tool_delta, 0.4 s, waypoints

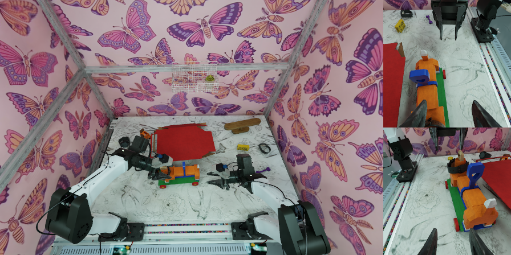R 77 766 311, -94 32 8, 9 2 100, 39. L -109 718 326, 84 54 -7, -8 -1 -100, 56. Camera 906, -1 77 63, 100 1 0

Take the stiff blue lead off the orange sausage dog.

R506549514512493495501 L500458524515501492499
